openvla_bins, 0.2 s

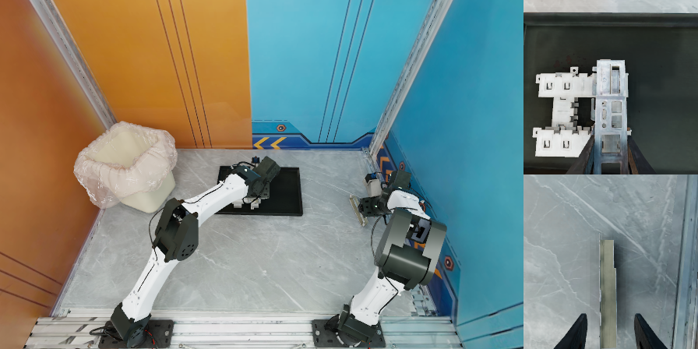R 386 124 946, -7 21 98, 99 -10 10, 44. L -27 62 984, -3 13 99, 100 2 3, 27. Camera 871, 0 -64 -77

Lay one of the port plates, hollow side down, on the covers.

128 134 135 128 128 128 124 128 132 134 129 129 129 48
